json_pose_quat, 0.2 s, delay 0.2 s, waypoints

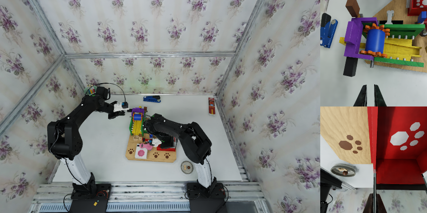R 228 -139 98, -4 -50 -86, 100 -8 0, 3. L 415 177 166, 24 -56 -79, -97 -10 -22, 11. Camera -127 -60 887, 64 -1 -77, -1 -100 0
{"right": {"position": [0.228, -0.139, 0.098], "rotation": [0.177, 0.708, 0.656, -0.191], "gripper": 0.003}, "left": {"position": [0.415, 0.177, 0.166], "rotation": [0.125, 0.680, -0.658, 0.298], "gripper": 0.011}}

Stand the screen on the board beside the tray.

{"right": {"position": [0.226, -0.142, 0.097], "rotation": [0.185, 0.707, 0.654, -0.197], "gripper": 0.015}, "left": {"position": [0.415, 0.178, 0.166], "rotation": [0.126, 0.677, -0.661, 0.296]}}
